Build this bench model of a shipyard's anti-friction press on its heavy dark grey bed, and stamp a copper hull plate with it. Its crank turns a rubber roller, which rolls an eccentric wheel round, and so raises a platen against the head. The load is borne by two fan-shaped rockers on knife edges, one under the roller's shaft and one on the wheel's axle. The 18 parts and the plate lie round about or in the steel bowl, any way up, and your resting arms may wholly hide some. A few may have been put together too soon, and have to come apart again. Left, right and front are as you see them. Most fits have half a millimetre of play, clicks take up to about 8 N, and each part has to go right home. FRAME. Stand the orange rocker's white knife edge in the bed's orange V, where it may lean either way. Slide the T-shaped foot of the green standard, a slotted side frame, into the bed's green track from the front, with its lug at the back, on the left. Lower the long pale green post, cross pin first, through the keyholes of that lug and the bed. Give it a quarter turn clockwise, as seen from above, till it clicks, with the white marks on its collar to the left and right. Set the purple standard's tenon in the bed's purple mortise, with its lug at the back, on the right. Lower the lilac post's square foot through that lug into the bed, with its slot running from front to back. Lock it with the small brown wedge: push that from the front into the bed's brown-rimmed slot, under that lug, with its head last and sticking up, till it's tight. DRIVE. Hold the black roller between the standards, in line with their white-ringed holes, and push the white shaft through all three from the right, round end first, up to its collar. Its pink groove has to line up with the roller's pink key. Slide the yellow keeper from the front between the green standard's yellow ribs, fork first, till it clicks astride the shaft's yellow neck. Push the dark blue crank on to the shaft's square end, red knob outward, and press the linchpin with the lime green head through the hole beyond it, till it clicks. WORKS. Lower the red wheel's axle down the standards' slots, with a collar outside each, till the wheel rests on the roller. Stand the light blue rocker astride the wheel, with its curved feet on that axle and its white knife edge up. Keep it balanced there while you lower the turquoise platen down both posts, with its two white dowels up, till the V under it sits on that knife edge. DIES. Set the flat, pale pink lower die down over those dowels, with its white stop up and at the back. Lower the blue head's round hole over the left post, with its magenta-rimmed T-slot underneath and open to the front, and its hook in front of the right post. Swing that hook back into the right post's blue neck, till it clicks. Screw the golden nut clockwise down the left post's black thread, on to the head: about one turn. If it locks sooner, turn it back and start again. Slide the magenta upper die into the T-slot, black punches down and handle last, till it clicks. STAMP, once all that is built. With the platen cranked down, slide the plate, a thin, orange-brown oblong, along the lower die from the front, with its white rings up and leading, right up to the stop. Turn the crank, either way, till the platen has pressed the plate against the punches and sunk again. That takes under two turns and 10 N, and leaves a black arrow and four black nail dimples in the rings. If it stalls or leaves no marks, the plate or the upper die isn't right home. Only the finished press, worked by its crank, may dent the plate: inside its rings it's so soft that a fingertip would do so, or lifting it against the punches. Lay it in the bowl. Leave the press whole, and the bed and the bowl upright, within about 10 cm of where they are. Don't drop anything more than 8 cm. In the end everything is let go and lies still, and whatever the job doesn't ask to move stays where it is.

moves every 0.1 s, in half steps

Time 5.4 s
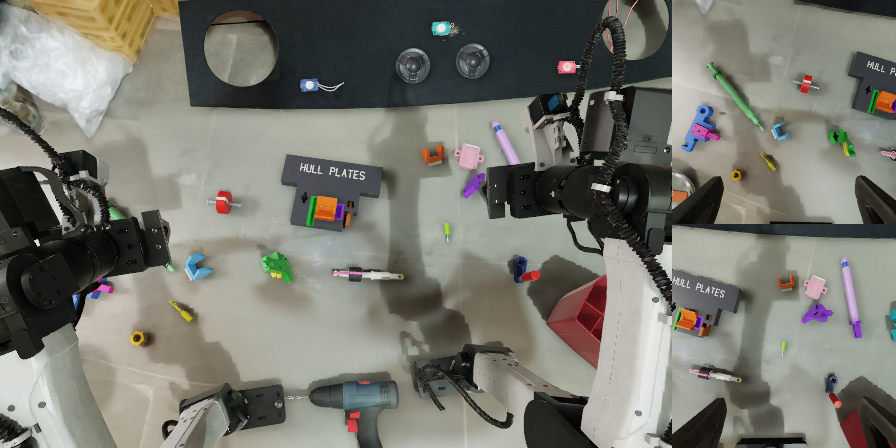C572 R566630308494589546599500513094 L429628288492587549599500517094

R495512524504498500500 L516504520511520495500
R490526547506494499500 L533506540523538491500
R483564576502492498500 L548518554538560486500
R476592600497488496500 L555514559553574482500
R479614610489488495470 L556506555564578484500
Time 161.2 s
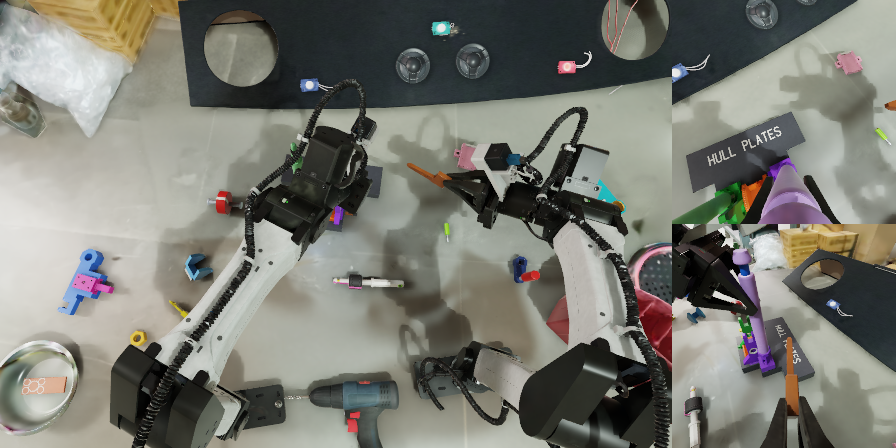C572 R548652320418535546549501587008 L510658327539570560584500446022

L494502503
L494502503
L494500503
L494502503
L494502501
L494502497
L497502496
L500504496
L501506494
L501508494
L501510494
L501512492
L501514492496500502490
L501516492
L501516492
L501518492496498503490
L501520490496498503490
L501522490494498503490
L499522490494498503490
L499522492494498503490
L499522490494498503490
L499522490494498503490
L499522490494498503490
L497522492494498503490
L497522494494498503490
L497522494494498503490
L497522494494498503490
L497522494494498503490
L497522494494498503490
L497522494494498503490
L497522494494498503490
L497516494494498503490
L497510494494498503490
L497502494496498503490
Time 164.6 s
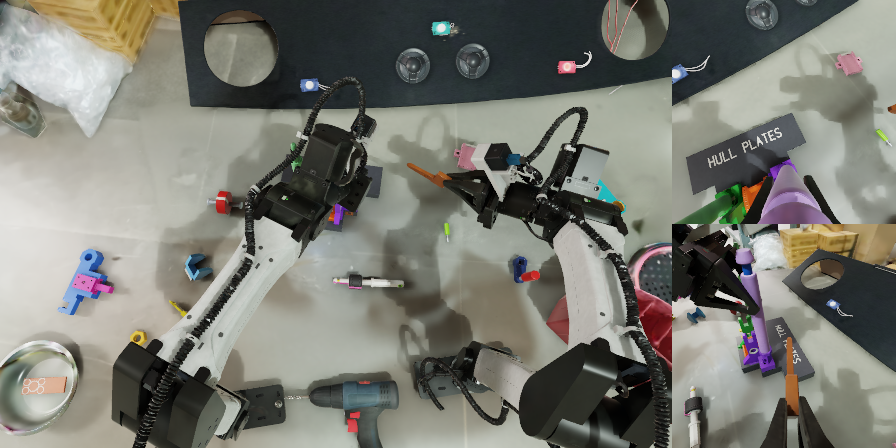C572 R548652320418535546549501587008 L510658328539570560584499446022

L497494494
L498484496
L498474498500498500490
L498474498
L497474496
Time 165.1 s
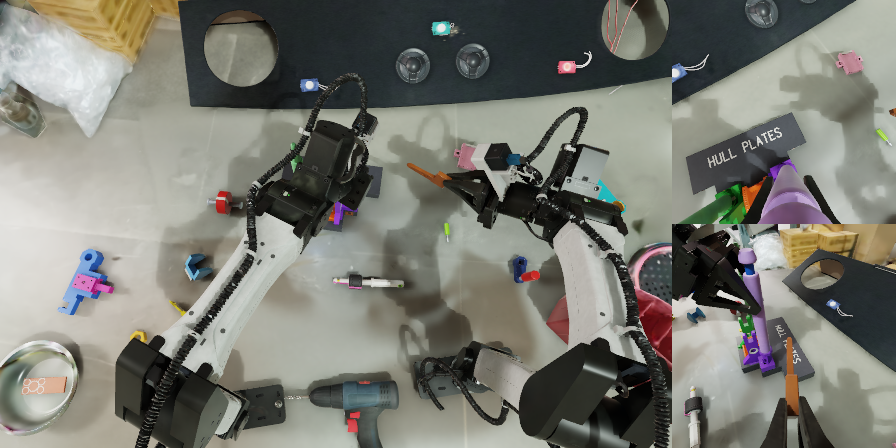C572 R548652320418535546549501587008 L510658329538571559584499446022

L498474496
L498474496
L498474496
L498474496
L498476496
L500478498
L500478498
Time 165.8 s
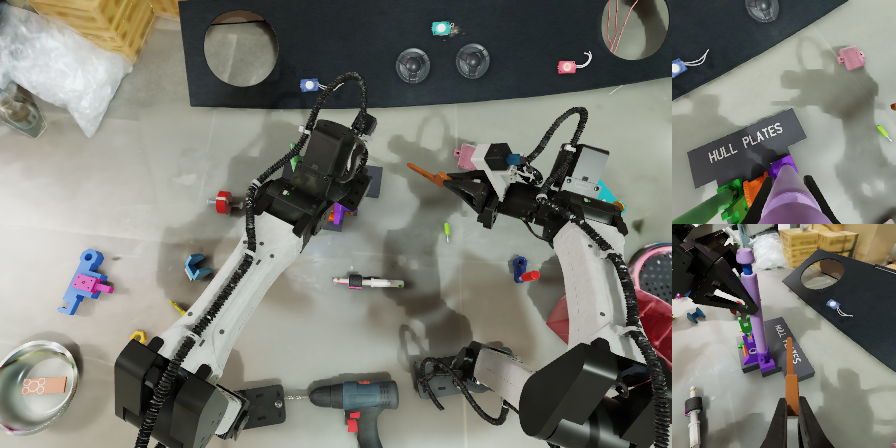C572 R548652320418535546549501587008 L509658328537573558584499446022

L502478500
L502478500504500497490
L502478500
L504478500504500497490
L504480502506500497490
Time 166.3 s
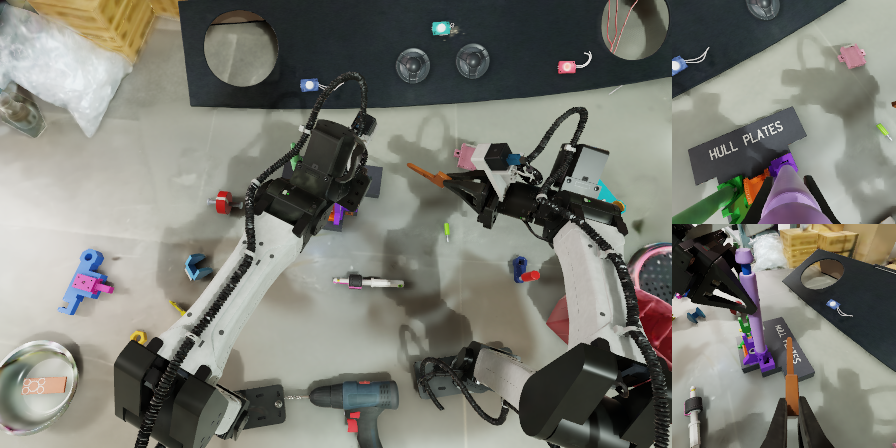C572 R548652320418535546549501587008 L509658327536574557585499447022

L504480502506500497490
L505480505507500495490
L505480507507500495490
L505480507507500495490
L505482509507500495490
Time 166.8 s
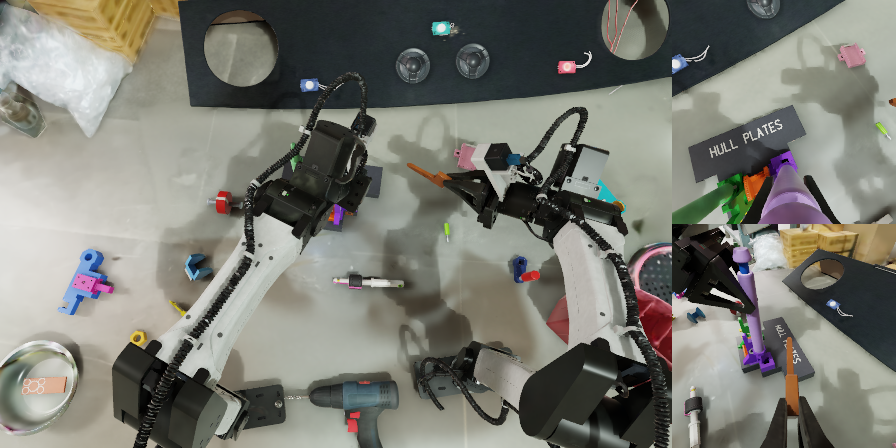C572 R548652320418535546549501587008 L509657327536574557585499447022

L505484509506502497490
L505486509506502497490
L505488509506500497490
L505488509506500497490
L503490508
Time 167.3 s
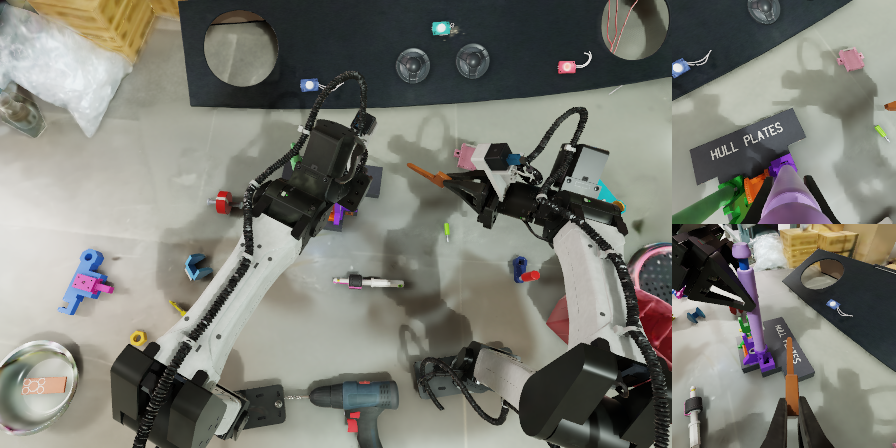C572 R548652320418535546549501587008 L509656327537572558585499447022

L502494504
L502496502
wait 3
L498504500
L498504500
L498504500
hold
L498504500
hold
L496504500
L494506501
L494504501
L498504500
L500506498
L500504498
L498506500
L498504500
L500504498
L500504498
L500504498
L500504498
L500504498
L500504498
hold
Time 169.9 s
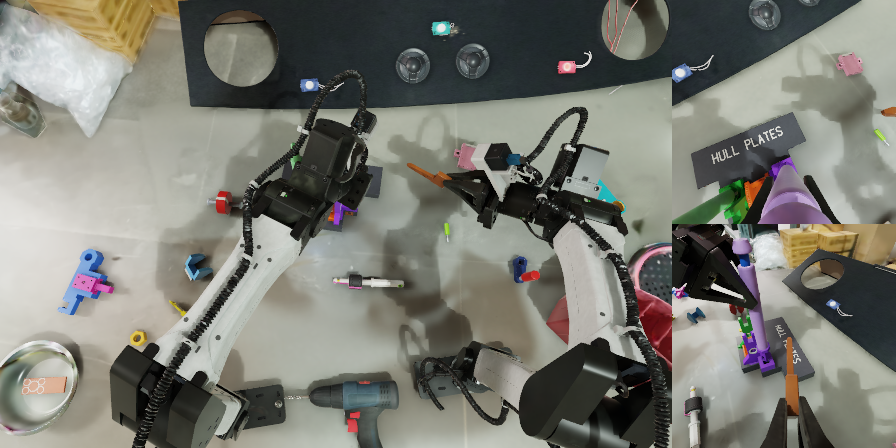C572 R548652320418535546549501587008 L509655328537571560585499447022

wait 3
L498502500
L496504502500498500490
L496504502
L498500504
L498498504
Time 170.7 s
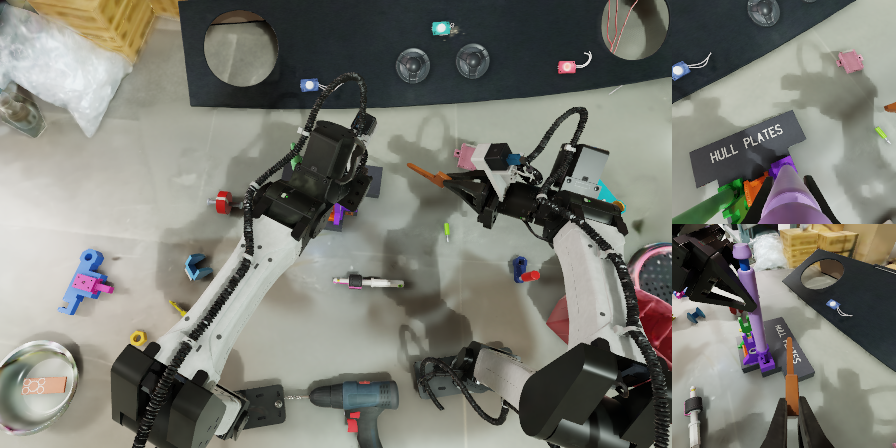C572 R548652320418535546549501587008 L509656328537571559585499447022

L498496504
L498498504
L498498504
L498498504
L498498504
L496498502
L498498502
hold
hold
hold
hold
L502500500
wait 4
L498500500
L494500501502500502490
L494502501
L496504500
L496506500
L496508500
L496508500
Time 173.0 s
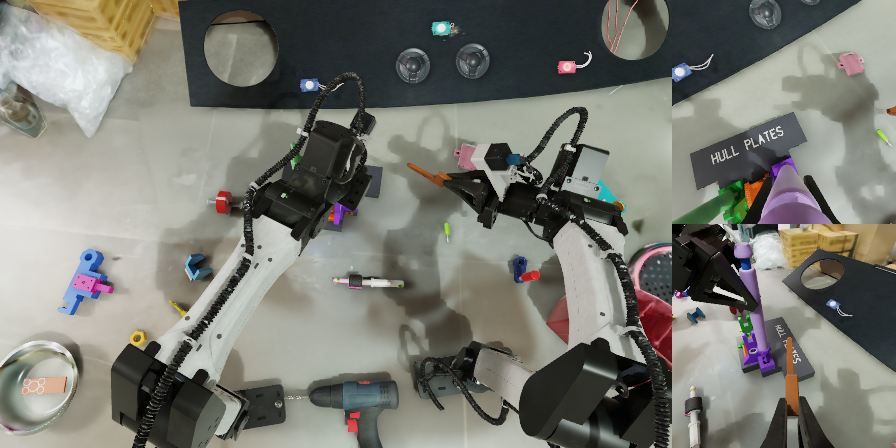C572 R548652320418535546549501587008 L509656328537571560585499447022

L496510500
L496512498
L496512498
L496510498
L496508498
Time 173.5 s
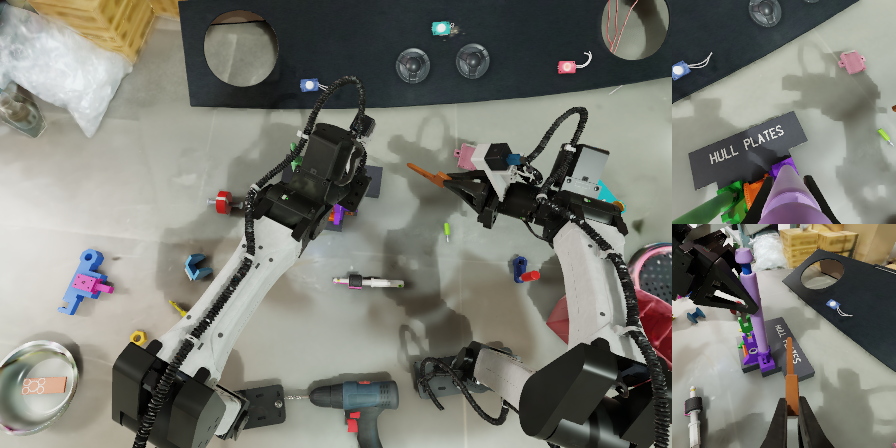C572 R548652320418535546549501587008 L509658328537571560585499448022

L496510498
L496512498498500502490
L496512498
L495516495
L495518495
L495520495
